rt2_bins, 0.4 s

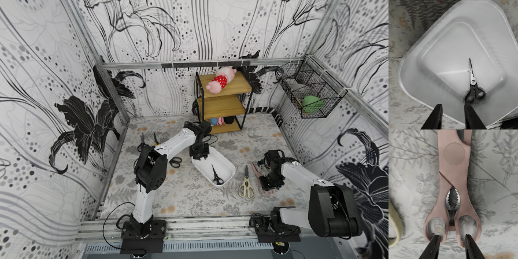R 168 -313 34, -2 -4 -100, 18 -98 3, 33. L 311 20 113, 0 -20 -98, 0 -98 20, 25. Camera -128 55 874, 65 0 -76, -2 -100 -3

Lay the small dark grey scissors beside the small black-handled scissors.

0 128 128 148 128 128 128 161 121 97 123 128 127 148 182
